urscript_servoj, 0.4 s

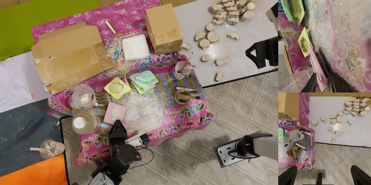R joints -12 78 99 -83 -6 -11, 283 -364 311, 47 0 -88, 0 -100 0, 92. L joints -59 98 14 47 -39 66, 247 112 23, 85 -21 -47, -46 13 -88, 27. Camera 144 60 843, 24 -8 -97, -32 -95 0
servoj([-0.2107, 1.3610, 1.7239, -1.4497, -0.1022, -0.1873]) # right
rq_move(0) # right
servoj([-1.0250, 1.7105, 0.2462, 0.8135, -0.6743, 1.1488]) # left
rq_move(180) # left

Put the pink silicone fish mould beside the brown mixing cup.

servoj([-1.0250, 1.7042, 0.2462, 0.8135, -0.6743, 1.1488]) # left
rq_move(196) # left
